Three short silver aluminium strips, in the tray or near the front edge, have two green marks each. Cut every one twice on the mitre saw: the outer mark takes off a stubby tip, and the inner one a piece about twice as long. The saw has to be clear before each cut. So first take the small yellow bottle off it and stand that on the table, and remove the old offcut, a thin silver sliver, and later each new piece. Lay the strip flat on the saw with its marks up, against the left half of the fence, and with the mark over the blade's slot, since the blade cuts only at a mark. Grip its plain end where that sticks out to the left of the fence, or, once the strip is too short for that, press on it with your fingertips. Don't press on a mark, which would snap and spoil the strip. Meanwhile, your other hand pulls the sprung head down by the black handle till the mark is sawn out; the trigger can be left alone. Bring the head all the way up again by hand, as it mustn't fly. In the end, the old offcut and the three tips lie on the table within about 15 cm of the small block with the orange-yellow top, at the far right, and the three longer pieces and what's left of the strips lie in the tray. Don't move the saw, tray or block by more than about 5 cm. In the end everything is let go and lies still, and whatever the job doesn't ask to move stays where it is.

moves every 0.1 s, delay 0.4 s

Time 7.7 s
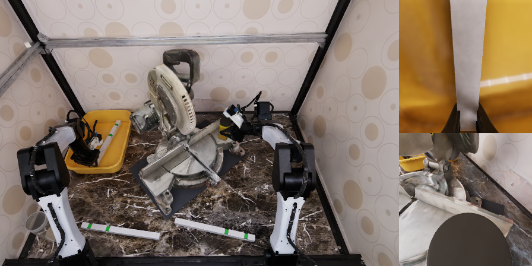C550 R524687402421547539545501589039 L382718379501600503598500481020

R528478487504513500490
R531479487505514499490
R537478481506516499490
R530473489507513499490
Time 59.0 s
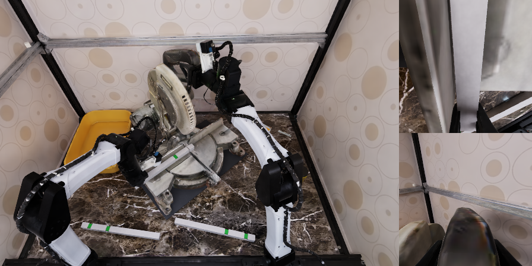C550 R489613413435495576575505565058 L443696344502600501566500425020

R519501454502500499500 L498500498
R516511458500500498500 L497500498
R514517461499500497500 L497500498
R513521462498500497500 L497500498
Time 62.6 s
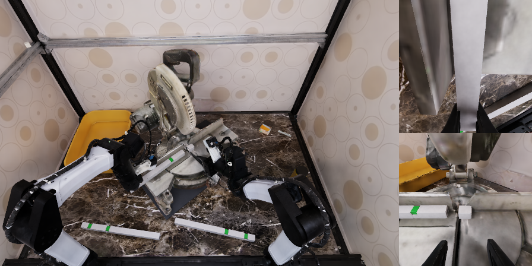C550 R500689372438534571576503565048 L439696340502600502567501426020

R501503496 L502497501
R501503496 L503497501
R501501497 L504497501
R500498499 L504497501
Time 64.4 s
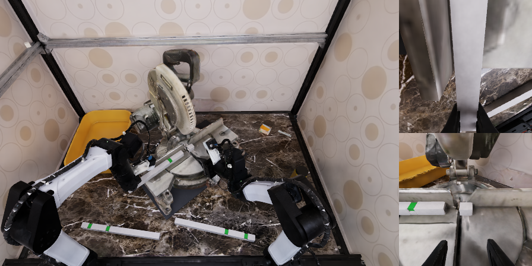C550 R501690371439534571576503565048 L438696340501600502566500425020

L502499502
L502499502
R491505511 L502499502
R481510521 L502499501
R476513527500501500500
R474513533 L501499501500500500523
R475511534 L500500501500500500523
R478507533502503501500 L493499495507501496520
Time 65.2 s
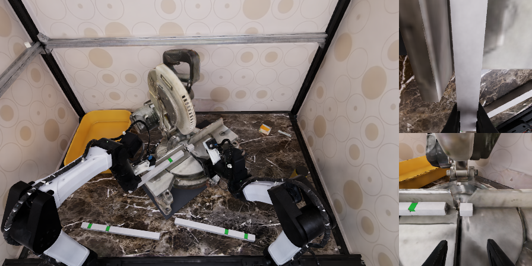C550 R500691372438534571576502565048 L438696340502600502566500425020

R481507529 L485499488514501492500
R488505518 L479500479518502490500
R494504512 L478500481519503489500
R497503508 L488503492514504492500
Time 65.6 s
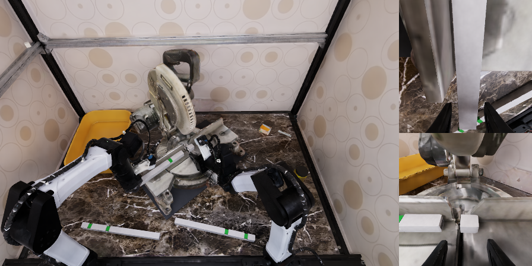C550 R492695380439535571576502565048 L439695341503600504566501425042

R498503507 L491506495512504494500
R498504507 L493508495510504495500
R497504507 L491509492509504495500
R498503505 L492506492509503495500
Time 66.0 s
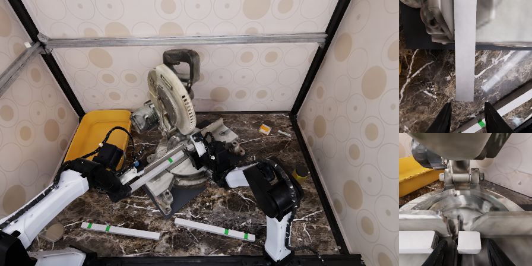C550 R488696384439534572577501564048 L432693334514596523567508426042

R499503503 L496506496506503497500
L501508499502503498460
L505510502499503499460
L505512502498502500480
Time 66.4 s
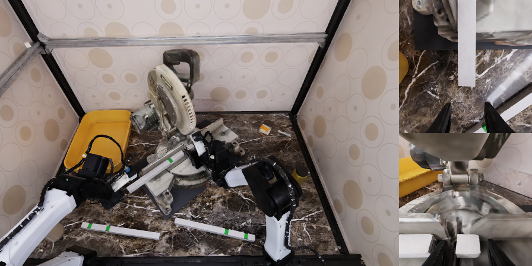C550 R488697386440534572577502564048 L429693331521591535566513426042

R501500499 L505512502
R501499499 L506512502
R501499499 L505512501
R501500498500499500494 L503511500
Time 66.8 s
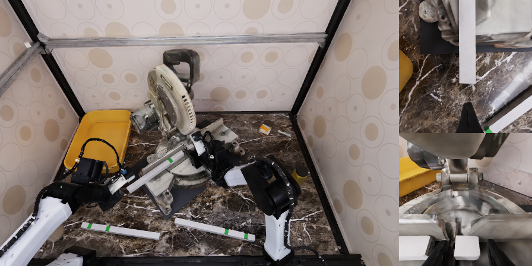C550 R488697386440534572577502563048 L429692331524589539565515426000

R501500498500499500494 L500510500498498501500
R501500499500500500488 L499510499497498501500
R502500499500500500488 L498510499497499502500
R502500499499500500488 L498511498497499502500
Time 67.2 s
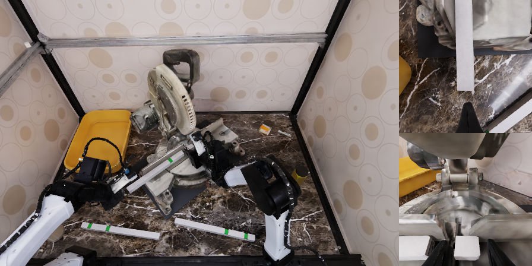C550 R488697386440534572577502563047 L431693332525589539564515424000

R502500499500500500488 L498510498498499502500
R502500499500500500488 L498507498
R501500499500500500488 L499504499
R501500499500500500494
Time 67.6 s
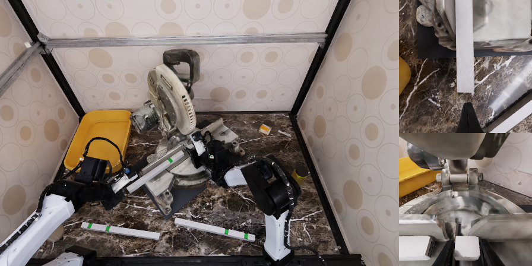C550 R488697386440534572577502563031 L431693332526589538564514425000

R501500498499500500494
R501500499499500500494
R501500498500500500504
hold
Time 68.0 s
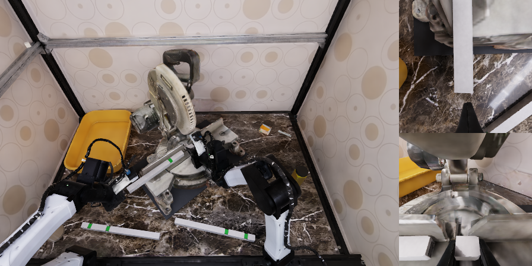C550 R488697386440534572577502563025 L431695332524590537564514425000

hold
hold
hold
R509495488
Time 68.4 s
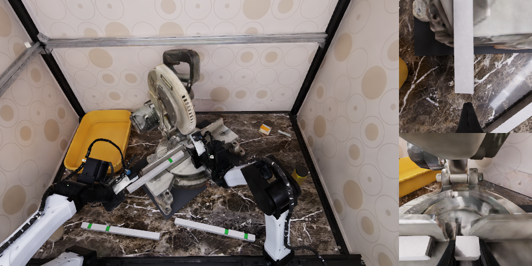C550 R488697386440533573577502563025 L431695332524590538565514425000

R518489478
R517488478
R523484484500502500500
R529483489500504500500
R536487486499505500500
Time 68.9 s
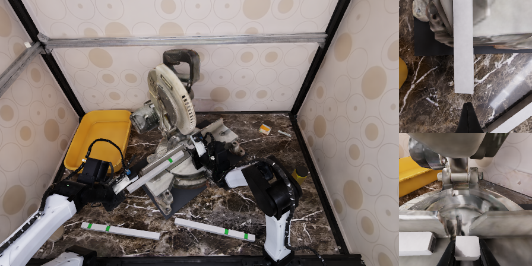C550 R489697383440534572577502563025 L431695332524590538565514425000

R539491496499508500500
R539496506499511500500
R541502514498513499500
R530505511497510499500
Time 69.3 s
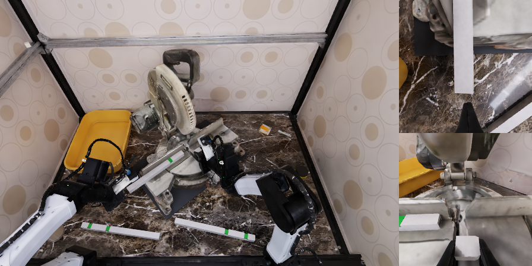C550 R497692377442534574579502561025 L431695332524590538564514425000

R532503512498511499500
R535500514499512500500
R543499517499515500500
R533499513499512500500
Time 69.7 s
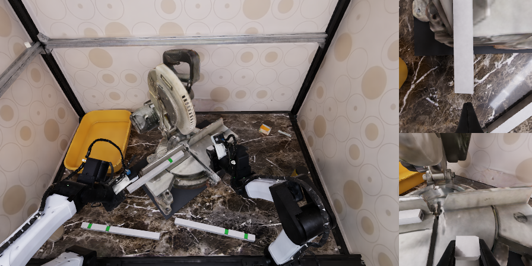C550 R510690378450534580585503552025 L431695332524590538564514425000

R532499513499512500500
R535498514500513500500
R543497518500516500500
R535496516500513500500
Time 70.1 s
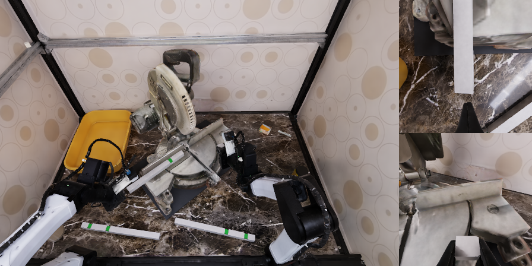C550 R521690383461535585591503541025 L431695332524590538564514425000

R533498516500513500500
R535498519500514500500
R542498523500516500500
R534499521500513500500
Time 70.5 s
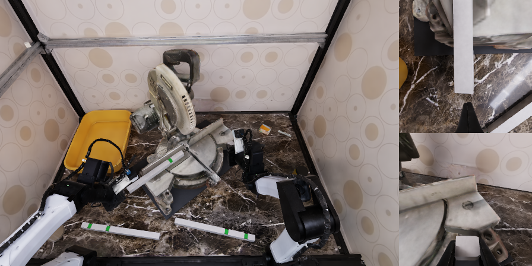C550 R532691386472537589596504529025 L431695332524590538564514425000

R534504520499513500500 L502500502
R536507520499514500500 L505500505
R543508523499516500500 L507499507
R535505519500513500500 L506497508
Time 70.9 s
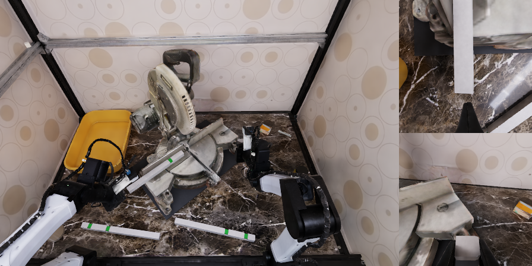C550 R542691390484537592599504516025 L431695332524590538564514425000

R534504519501513500500 L507493512503499499500
R536505521501514499500 L508491516504498499500
R543506524501516499500 L511490518504499499500
R535503521502513499500 L509488518505498499500
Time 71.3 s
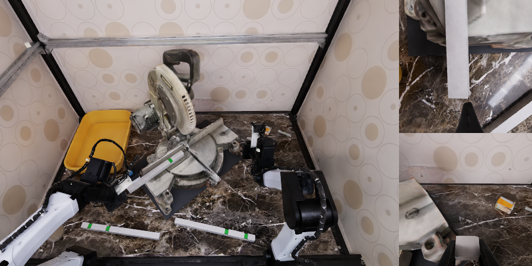C550 R553693394496539592600504502025 L432697332524591534564512424000

R536503520502514500500 L509487519505498499500
R537504521502515500500 L510487520505498499500
R544507524502517499500 L513487523505499499500
R536506519502514499500 L511487520506499499500
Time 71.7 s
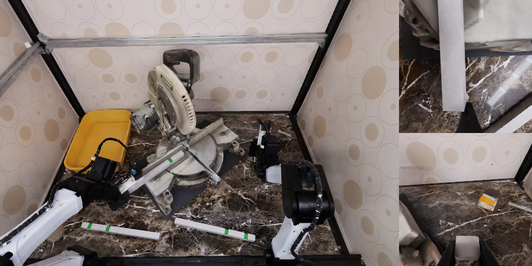C550 R563697398508541591599503490025 L434698333524591533563511423000

R537507517502514499500 L512487521506498498500
R539507519502514499500 L513487522506498498500
R545508523503516499500 L516487524505498498500
R537506518502514499500 L513487522506499499500
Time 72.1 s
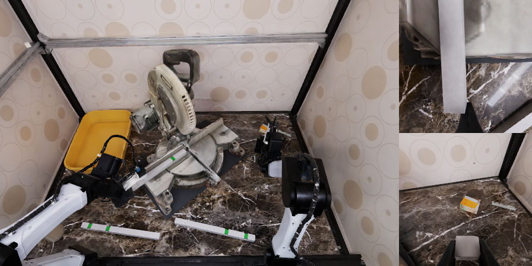C550 R574700403520542589597503476025 L437698335523592532563511423000

R536509516502514499500 L514487522506499499500
R538511517501515499500 L515487523506498498500
R543515520501516499500 L517488524505498498500
R535514514500513500500 L513487521505498498500
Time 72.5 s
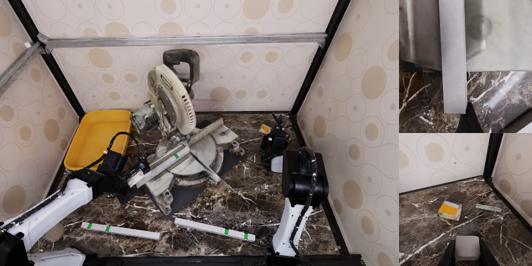C550 R584703407532542585593502464025 L440698338523592532563511423000

R527519510499510500500 L513487521506498498500
R520521509499508500500 L512487520506499498500
R519524512499506499500 L513488520505499499500
R518523510499506499500 L512489519505499499500
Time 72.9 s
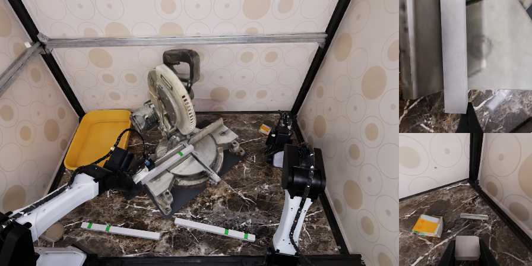C550 R594705413542541581588503452025 L444698342523592532563511423000

R515518509500505499500 L510489518505499498500
R512512509502504499500 L508489516505499498500
R510509509503503499500 L508490515505499498500
R510509509503503499500 L508491515504499498500
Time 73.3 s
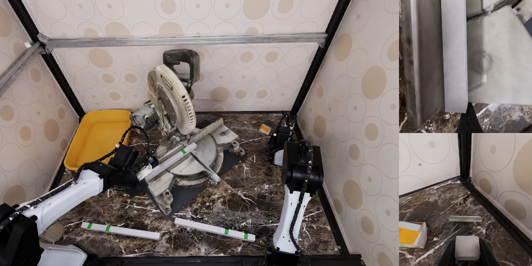C550 R599711415547542577585502447025 L447698344523592533563511424000

R510510508502503499500 L508491514504499498500
R510510509502502499500 L509492514504499498500
R510510508502502499500 L508492514504499498500
R509507508502502499500 L506492513504499499500
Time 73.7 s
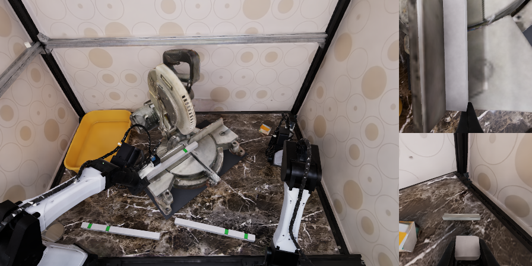C550 R601715415548543576584502446025 L448697346523591533564512424000

R507505507502502499500 L505492511504499499500
R506503507503502499500 L504492511504499499500
R506503507503502499500 L504492510504499499500
R506503506502502499500 L503492510504499499500
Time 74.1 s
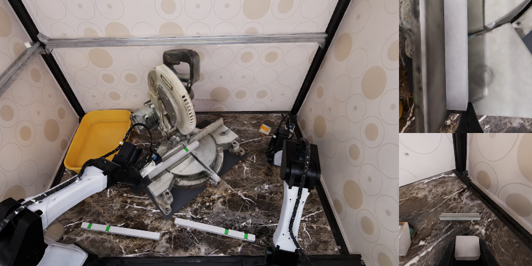C550 R602718416549544576584502445025 L450697347523591534564512424000

R506504506 L503493510504499499500
R505504504 L502493508503499499500
R504502502 L502494506
R503500500 L501497503
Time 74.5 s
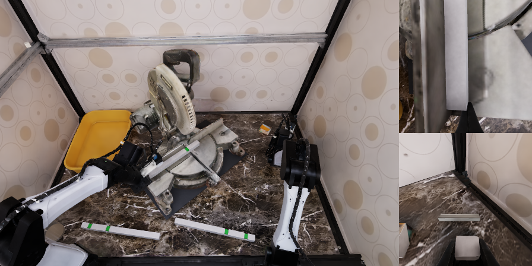C550 R602718417549543576584502445025 L450697347524591534564512424000

R502499500
L499502498
L499501498
L499502498
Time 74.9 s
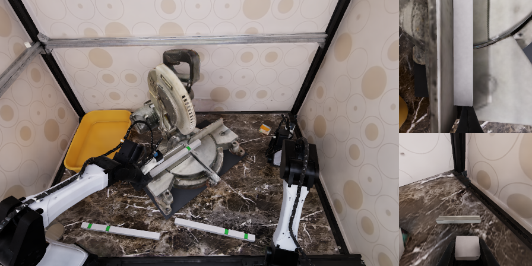C550 R603719418550542576583502444025 L451695350524590537565514425000

L499501498
L499501498
L499501498
L499501498
L499501498
L499501498
L499501498
L499501498
L499501498
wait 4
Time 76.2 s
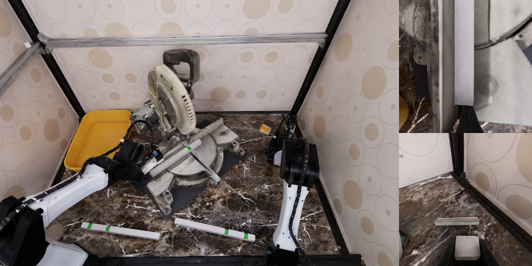C550 R604719418551541576583502444025 L451695350524590537565514425000

R500500500500499500517
R500500500500500500517
R500500500500500500511
hold
hold
